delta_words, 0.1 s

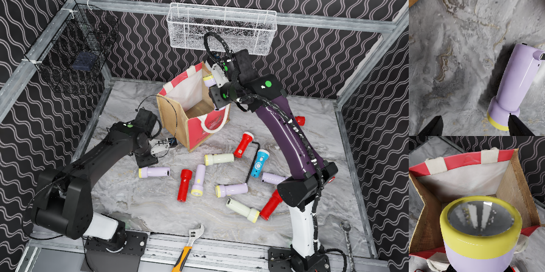R 51 568 522, -36 70 61, 84 -4 54, 36. L -188 786 400, 2 97 23, 30 22 -93, 63. Camera 884, 2 85 53, 100 -2 0

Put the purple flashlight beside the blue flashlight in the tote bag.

R left 43 down 1 away 37 tipaway 7 ccw 1 tipleft 6 close 24 L right 6 down 6 near 29 tipnear 12 cw 10 tipleft 3 close 6
